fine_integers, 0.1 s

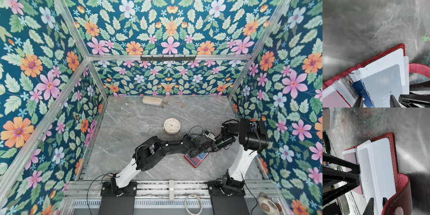R 215 -241 22, -24 78 -58, 27 -52 -81, 13. L 208 -179 30, 19 -38 -90, 40 -81 43, 34. Camera -110 62 911, 62 0 -78, 0 -100 0
21461,-24091,2180,-21525,-4388,1120,1273,20805,-17855,3029,26385,6173,1393,3416

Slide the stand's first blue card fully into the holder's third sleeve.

21584,-24177,2021,-21684,-4572,1111,1262,21089,-17667,3641,26312,6278,1533,3283
